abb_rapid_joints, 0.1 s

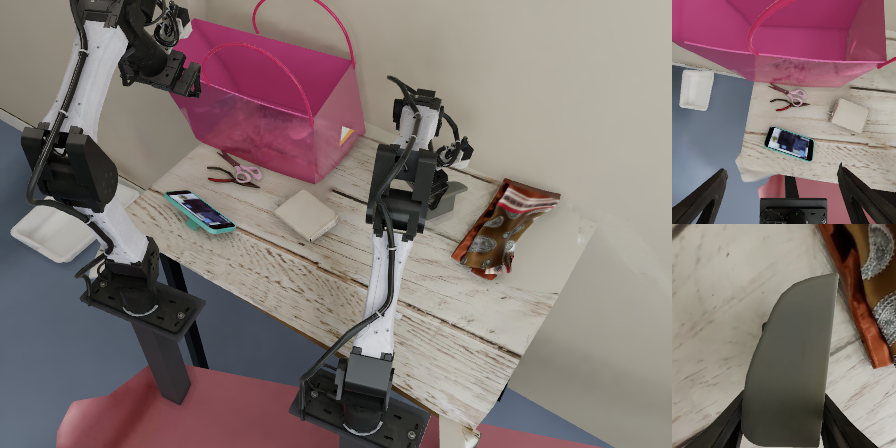R joints 11 136 121 -69 12 49, 479 -135 67, 15 -16 -97, -56 -82 5, 53. L joints 14 78 100 -85 7 12, 270 307 323, 48 3 -88, 9 -100 1, 92. Camera -449 -423 1064, 58 31 -75, 48 -88 1
T_ROB_R: MoveAbsJ [11.1,136.3,120.6,-68.6,12.2,49.4], vmax, fine, tool0;
T_ROB_R: g_MoveTo 53.5;
T_ROB_L: MoveAbsJ [13.6,77.5,99.6,-84.6,7.4,11.6], vmax, fine, tool0;
T_ROB_L: g_MoveTo 91.8;

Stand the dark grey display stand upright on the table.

T_ROB_R: MoveAbsJ [10.8,127.1,112.3,-63.8,8.6,32.1], vmax, fine, tool0;
T_ROB_R: g_MoveTo 47.5;
